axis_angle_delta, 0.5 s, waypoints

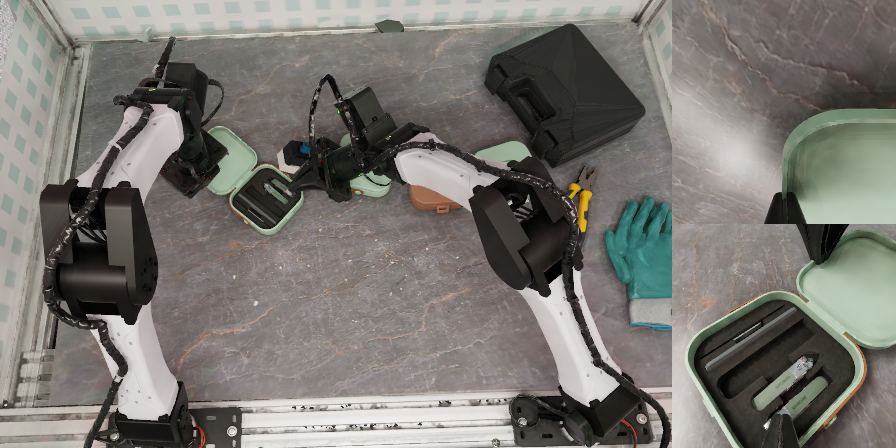R 391 119 31, -10 84 -54, 99 14 4, 0. L 406 280 37, 6 6 -100, 75 -66 1, 2. Camera -20 47 880, 37 1 -93, -3 -100 -2

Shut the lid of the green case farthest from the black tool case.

right position: -0.2 -0.4 1.1; rotation: -0.83 0.49 -0.28 3.9
left position: -0.6 -0.8 1.7; rotation: 0.77 -0.64 -0.03 23.4; gripper: 0.0
